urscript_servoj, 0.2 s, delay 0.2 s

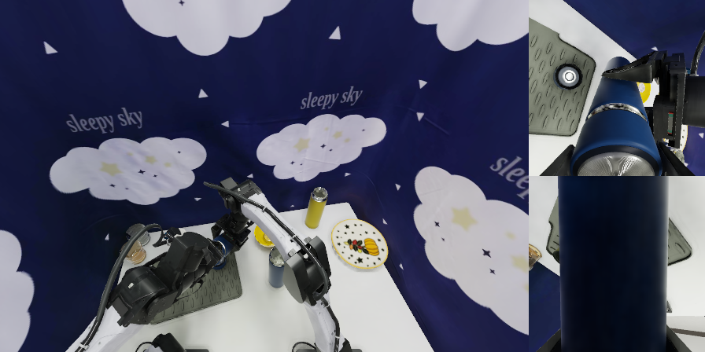R joints 38 122 121 -84 -26 69, 290 96 185, -20 42 -89, -51 -82 -27, 65. L joints -37 52 63 -59 -15 -73, 221 116 261, 67 -18 -72, 44 -68 59, 65. Camera -59 -38 865, 70 0 -72, 0 -100 0
servoj([0.6636, 2.1279, 2.1193, -1.4595, -0.4608, 1.1968]) # right
rq_move(76) # right
servoj([-0.6463, 0.9116, 1.0935, -1.0255, -0.2532, -1.2781]) # left
rq_move(76) # left

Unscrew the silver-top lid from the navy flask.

servoj([0.6530, 2.1230, 2.1086, -1.4540, -0.4571, 1.2072]) # right
rq_move(189) # right
servoj([-0.7003, 0.8925, 1.1622, -1.1076, -0.2764, -1.3380]) # left
rq_move(188) # left
